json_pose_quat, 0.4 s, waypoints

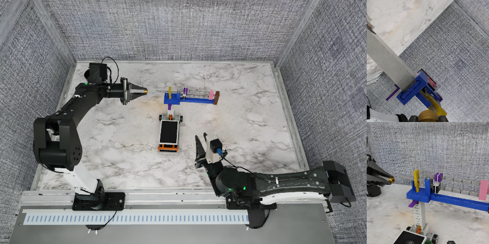R 163 -90 260, 94 33 3, 33 -94 -4, 28. L 397 130 206, 23 -92 -33, 71 -7 70, 18. Camera -144 -15 923, 48 -2 -87, -1 -100 2
{"right": {"position": [0.163, -0.090, 0.260], "rotation": [0.134, -0.690, -0.102, -0.704], "gripper": 0.028}, "left": {"position": [0.397, 0.130, 0.206], "rotation": [0.562, 0.718, 0.385, -0.143], "gripper": 0.018}}

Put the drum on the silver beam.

{"right": {"position": [0.164, -0.095, 0.250], "rotation": [0.108, -0.693, -0.105, -0.705]}, "left": {"position": [0.384, 0.122, 0.226], "rotation": [0.583, 0.707, 0.366, -0.161], "gripper": 0.000}}
